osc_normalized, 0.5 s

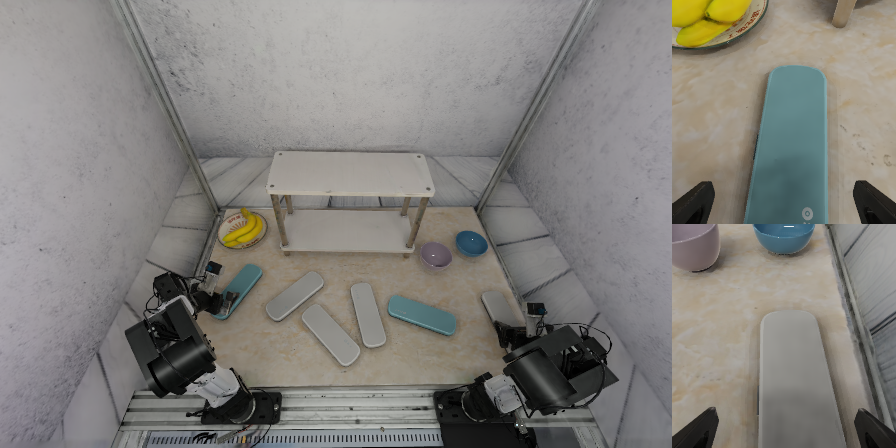R 204 -479 65, 82 1 -57, 2 -100 1, 94. L 316 423 71, 69 -27 -67, -37 -93 -1, 94. Camera -126 64 900, 66 -1 -75, 0 -100 1

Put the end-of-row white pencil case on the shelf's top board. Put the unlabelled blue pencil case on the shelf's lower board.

[-0.117, -0.074, 0.000, 0.002, -0.039, -0.024, -1.00, -0.052, 0.048, -0.012, 0.000, 0.014, -0.062, -0.99]
